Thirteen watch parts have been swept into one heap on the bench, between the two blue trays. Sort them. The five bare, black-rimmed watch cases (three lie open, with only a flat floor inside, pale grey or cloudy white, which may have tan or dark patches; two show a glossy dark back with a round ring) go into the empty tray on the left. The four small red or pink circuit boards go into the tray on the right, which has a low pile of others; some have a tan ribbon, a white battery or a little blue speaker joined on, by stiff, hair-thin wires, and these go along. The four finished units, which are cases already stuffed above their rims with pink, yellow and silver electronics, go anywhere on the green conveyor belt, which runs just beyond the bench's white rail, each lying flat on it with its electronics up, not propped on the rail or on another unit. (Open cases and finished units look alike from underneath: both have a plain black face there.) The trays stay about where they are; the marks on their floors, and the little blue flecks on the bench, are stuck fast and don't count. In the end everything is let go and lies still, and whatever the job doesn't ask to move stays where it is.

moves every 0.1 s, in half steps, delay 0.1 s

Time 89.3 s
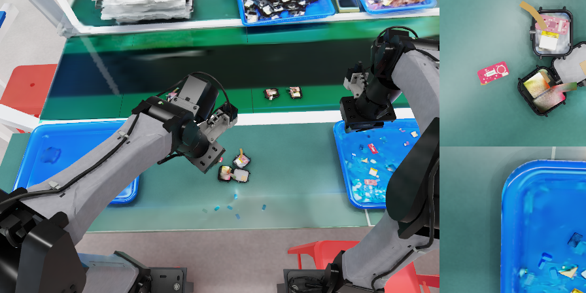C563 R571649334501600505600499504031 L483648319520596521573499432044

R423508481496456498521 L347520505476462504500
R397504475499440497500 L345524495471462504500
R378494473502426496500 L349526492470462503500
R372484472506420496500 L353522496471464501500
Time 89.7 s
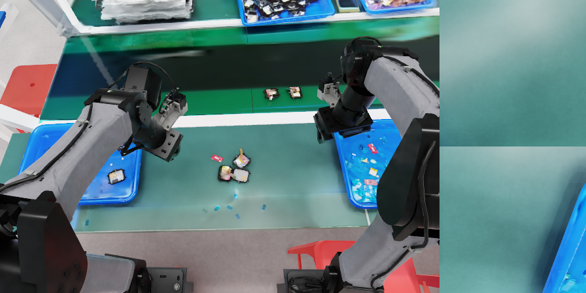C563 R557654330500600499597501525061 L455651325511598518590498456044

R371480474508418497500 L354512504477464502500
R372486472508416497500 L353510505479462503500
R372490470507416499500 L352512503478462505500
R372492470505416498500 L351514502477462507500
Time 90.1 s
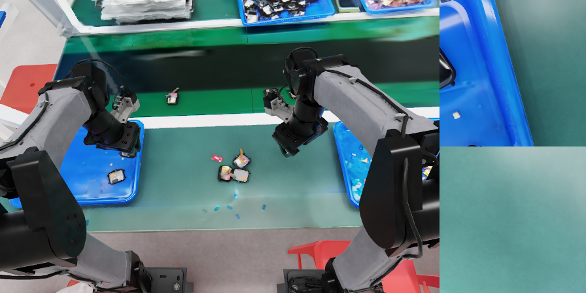C563 R532655325500600498577501564061 L429654329506599511598496482044

R373492473504418500500 L370532498479464508500
R372496475504418502500 L392550495479466508500
R385502485504426502500 L437566488483480503500
R396506490502432501500 L466572493490490502500
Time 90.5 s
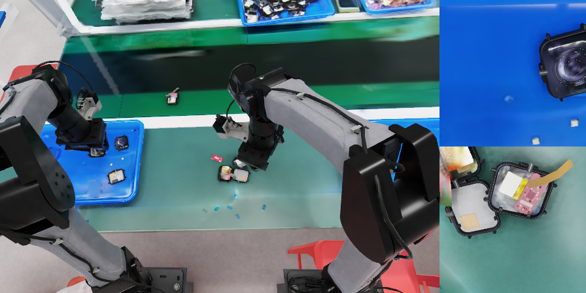C563 R510656318501600498543502590061 L407661331501600503600499503044

R421502498502448501500 L487558496
R441498503503458504500 L496550494
R468492507503474504500 L501536489
R484490510504484502500 L502524487
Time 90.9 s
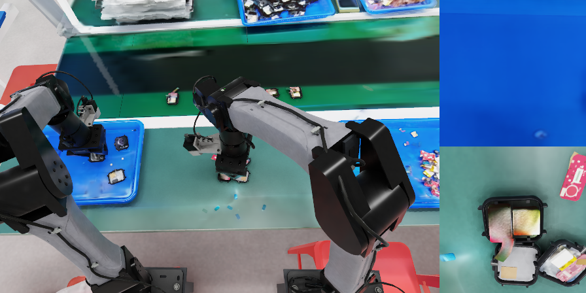C563 R497658315502600497518503598061 L403668332499600503600501505044

R492488512504490502500 L502516486494498499500
R493490510504494502500 L503514484492498498500
R496490509504494502500 L504514482492498498500
R496490509504494502500 L506514483493498497500
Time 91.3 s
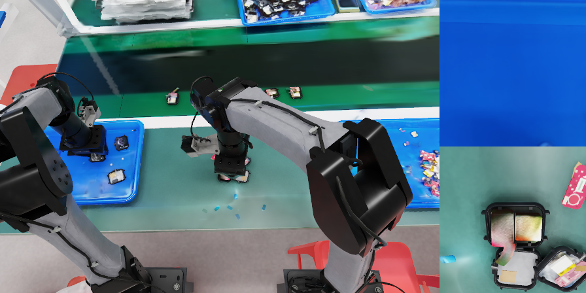C563 R496658315502600497515502599061 L403670332498600503600501506044

R496490509 L505508485495500497500
R497492507 L502504490
L503500495
L502500496
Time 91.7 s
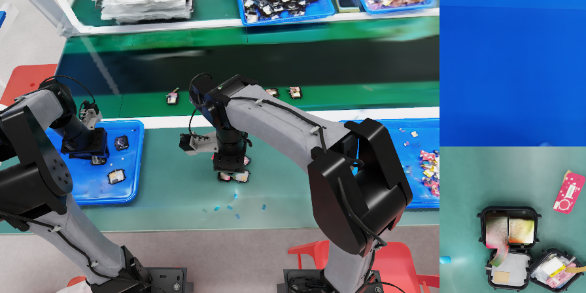C563 R495657317501600499513501599061 L403671331499600501600501506044

L502500496
L502500496
L502500496
L502500496
L502500496
L502500496
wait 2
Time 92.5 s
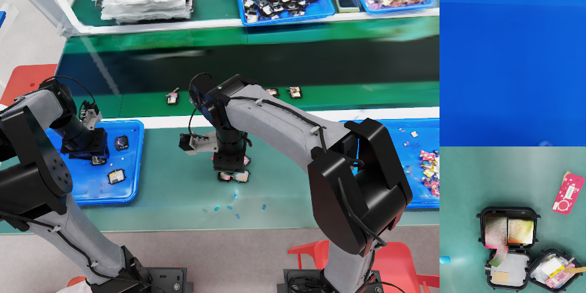C563 R495656317501600499512501599061 L403671330499600501600501506044

hold
hold
hold
R493520497 L500500500500500500514
R482538496499500502500 L500500500500500500514
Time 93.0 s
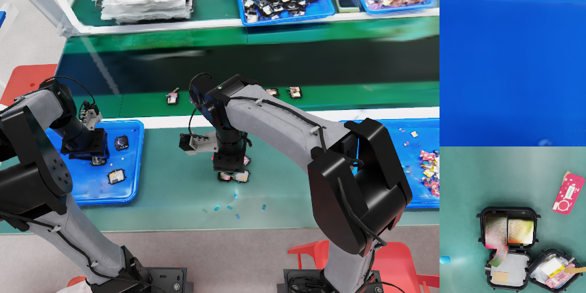C563 R495657317501600499512501599061 L403671330500600500600500506046

R476560495 L500474500500500500510
R472574498505500504500 L500448500
R478572500505502504500 L528406502504506502500
R482562505506502505500 L552368512512512503500
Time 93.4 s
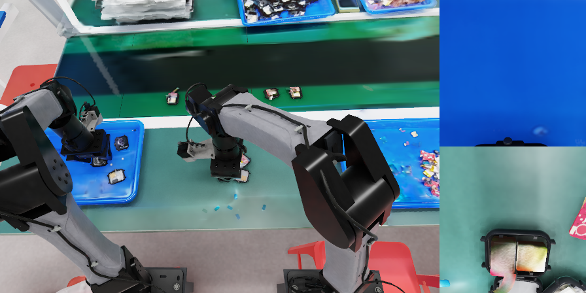C563 R493663315502600497510502599061 L404671328501600498600499506057

R486546511506504505500 L587366513517516506500
R489538508506504505500 L615376515519518507500
R490530506505504504500 L606412511513512504500
R494528504505504504500 L582442504510506502500
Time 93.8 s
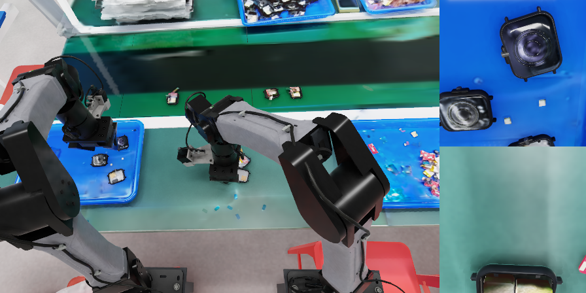C563 R492670316501600498510502599061 L417654330499600502600501496057

R495524502 L543466498506498501500
R498524499 L520472501506496501500
R498520499 L509474500508496502500
R498516499 L507474503508498502500
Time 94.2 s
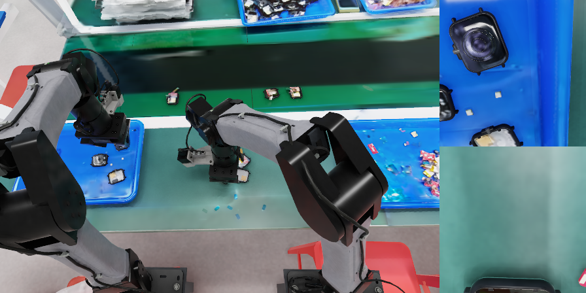C563 R491672316500600499511501599061 L424651329499600502600501494057

R498514499 L506474505510498502500
R498514499 L508474506510498502500
R499512497 L506478505510500502500
R498508499 L506486505506500501500
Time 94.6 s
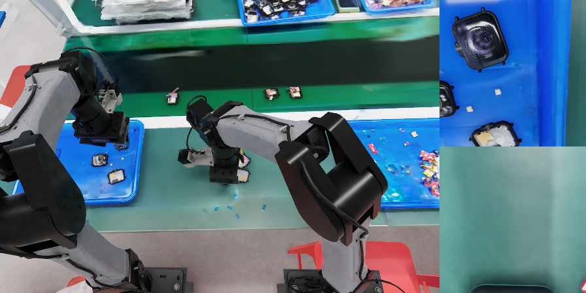C563 R491673316500600500511500599061 L424649329499600504600501496057

R498502499500500500495 L503496504
R497500501500500500495
R498500499500500500490
R498500499500500500490
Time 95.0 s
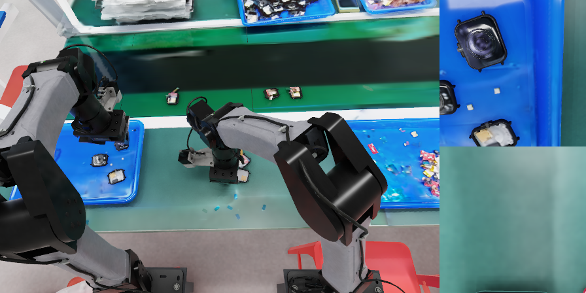C563 R491674316500600500512500599056 L424648329498600506600502496057

R498500499500498500490
R500500500498498499490
R500500500500500500490
R500500500500500500490
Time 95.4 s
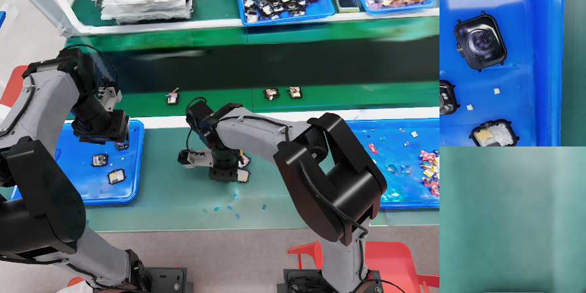C563 R491674316500600500512500599044 L424648330498600506600502496057

R500500500498500499495
R500500500498500499495
R500486500500500500495
R500474500500500500505
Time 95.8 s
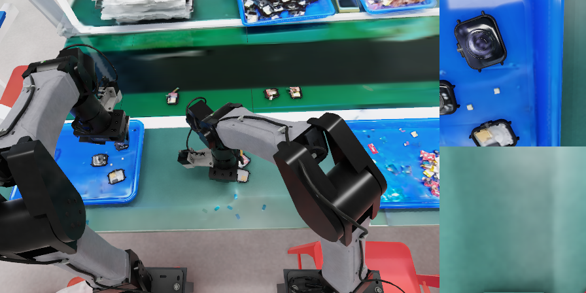C563 R491674316500600500512500599044 L424648330498600506600502496057

R506446501500506504500
R513418502503512508500
R538384505508530520500
R556354507513548533500
R577348510515558543500
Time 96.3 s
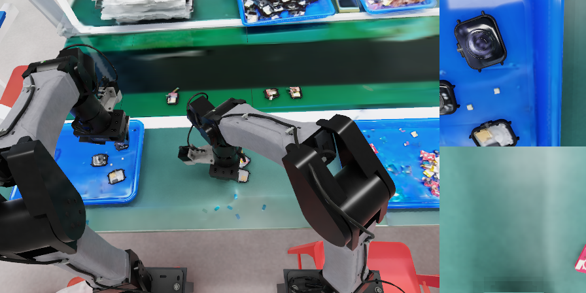C563 R493667317497600503518498598044 L424648330498600506600502496057

R588368502510560545500
R569408491501546536500
R547436485497534530500
R520460481495520520500
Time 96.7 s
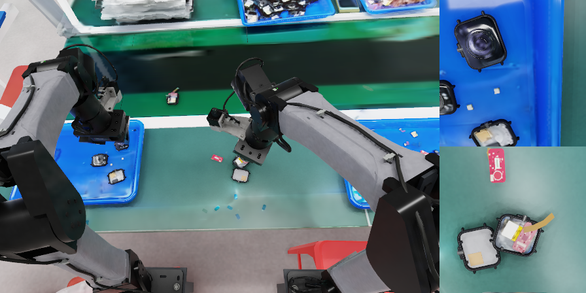C563 R505649321482597515544495589044 L424648330498600506600502496057

R508472479495510515500
R502476481497506512500
R505476485499504511500
R506476487500504509500
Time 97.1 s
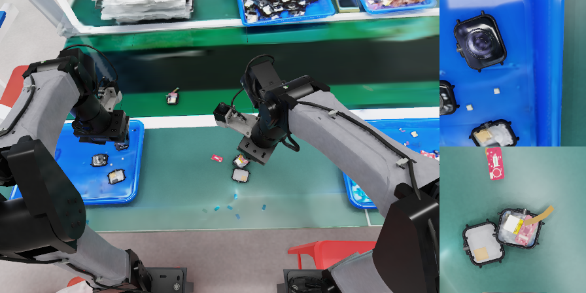C563 R507647321478597514551499586044 L424648329498600505600502496057

R506476487501504507500
R502476490501502507500
R502484492
R500496496
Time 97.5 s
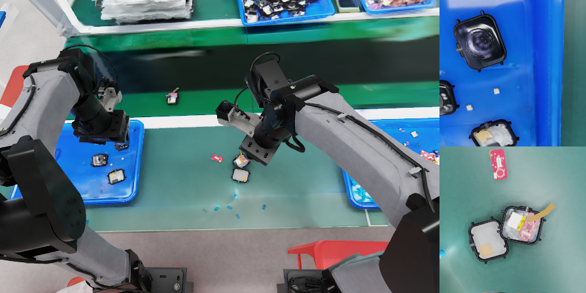C563 R508644320475596515552500585044 L424648329498600505600502496057

hold
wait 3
R515506516501506498500
R528512533499512497500
R558520565498524495500
